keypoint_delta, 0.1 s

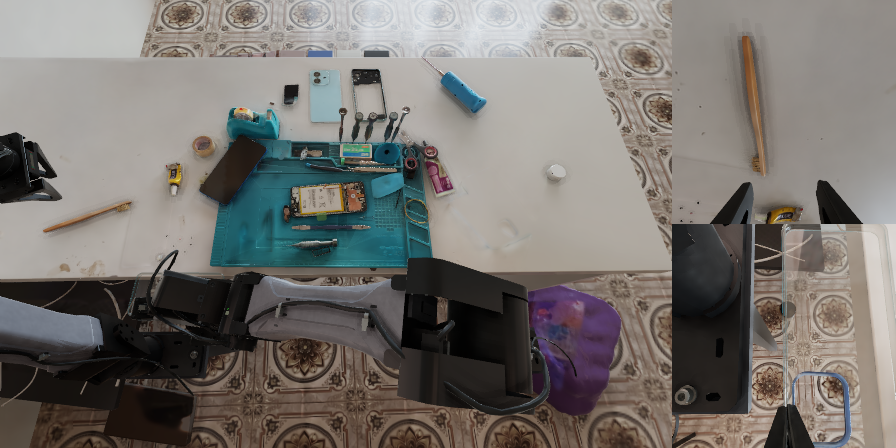R -232 576 33, -56 83 -1, -1 0 100, 2. L -525 507 258, -3 100 9, -37 -10 92, 46. Camera 607, 1 94 34, 100 -1 0

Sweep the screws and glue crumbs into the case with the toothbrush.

R500499501498500505498500496 L497514496502505490508497482
